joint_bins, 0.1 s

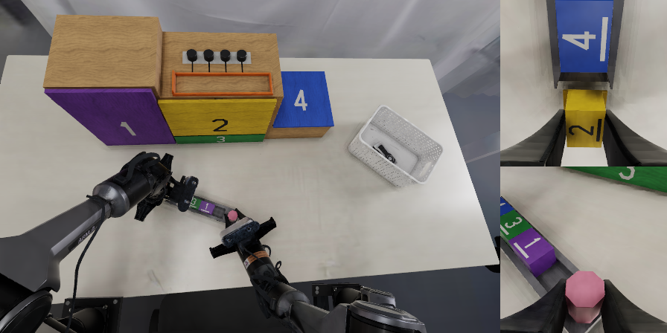R joints 77 111 -27 60 -48 -12, 222 -25 40, 76 32 -57, 40 -92 1, 24. L joints -31 108 -60 13 48 72, 298 167 34, 8 17 -98, -93 38 -1, 26. Camera 150 -6 707, 29 -10 -95, -5 -99 9

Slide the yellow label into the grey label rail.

128 128 128 128 128 128 0 127 128 128 128 128 127 0
